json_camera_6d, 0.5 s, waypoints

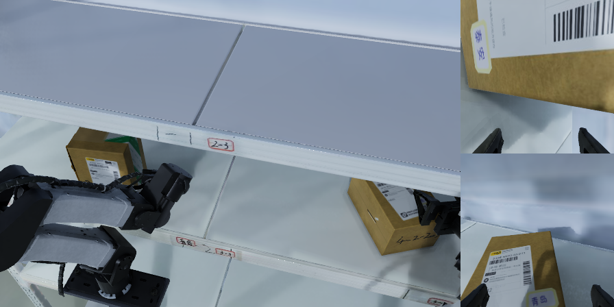R 444 85 873, -20 -56 80, 98 -4 22, 92. L -188 80 994, -21 -22 95, 14 -97 -20, 70. Camera 828, 0 -71 -71
{"right": {"position": [0.444, 0.085, 0.873], "rotation": [0.087, -0.825, -0.559, 0.975, -0.043, 0.216], "gripper": 0.092}, "left": {"position": [-0.188, 0.080, 0.994], "rotation": [-0.968, -0.093, -0.234, 0.140, -0.971, -0.195], "gripper": 0.070}}

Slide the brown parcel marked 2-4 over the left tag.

{"right": {"position": [0.441, 0.089, 0.872], "rotation": [0.108, -0.833, -0.543, 0.967, -0.038, 0.250], "gripper": 0.093}, "left": {"position": [-0.195, 0.081, 0.993], "rotation": [-0.960, -0.084, -0.267, 0.140, -0.970, -0.198], "gripper": 0.070}}
